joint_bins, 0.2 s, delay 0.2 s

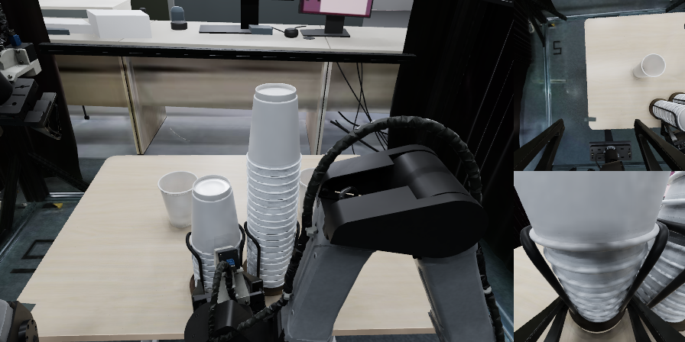R joints 89 118 37 45 69 34, 166 38 52, 94 27 -20, 27 -96 -1, 74. L joints 12 74 91 -80 6 13, 271 347 295, 47 -1 -88, -5 -100 -1, 93. Camera -248 -1 553, 84 -4 -54, -3 -100 2

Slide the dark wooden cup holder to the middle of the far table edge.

109 134 124 159 91 103 187 123 117 105 146 136 134 255
